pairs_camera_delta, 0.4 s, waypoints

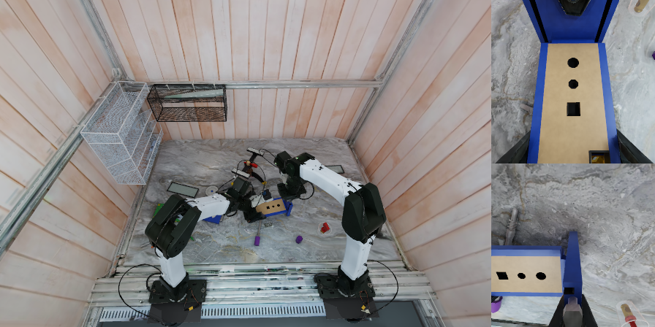R 184 152 884, 1 62 78, 97 -18 13, 12. L 69 203 906, 70 33 63, 22 74 -63, 74. Camera 880, 0 -63 -78

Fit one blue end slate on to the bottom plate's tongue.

R: grip=-12 | L: position x=+0 y=+2 z=+5 rotation rx=+0.0 ry=-0.5 rz=+0.1 grip=-14
